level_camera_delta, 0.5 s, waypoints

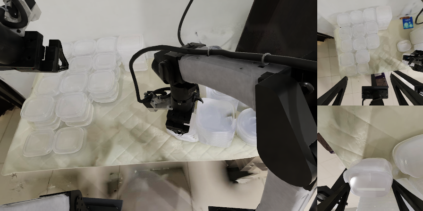R 49 524 288, 6 100 -2, 27 1 96, 85. L -266 281 301, 2 88 47, 100 1 -6, 92. Camera 597, -4 83 55, 100 5 0

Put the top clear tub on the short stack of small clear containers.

R500494500501500501507 L500500500
